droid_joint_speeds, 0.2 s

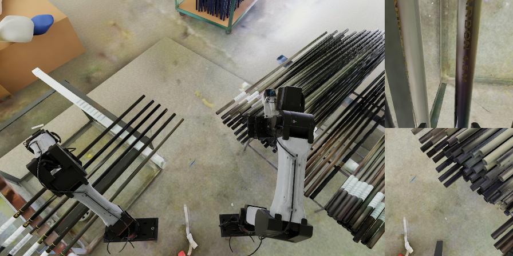R joints -12 76 97 -83 -5 -11, 274 -274 322, 48 -1 -87, -1 -100 1, 95. L joints 46 121 90 -66 1 -96, 260 490 42, -7 -10 -99, 62 77 -12, 37. Camera -100 -19 978, 50 -1 -86, -4 -100 -1

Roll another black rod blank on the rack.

[0.00, 0.00, 0.00, 0.00, 0.00, 0.00, 0.00, 0.01, -0.06, -0.14, 0.03, 0.01, 0.01, 0.59]
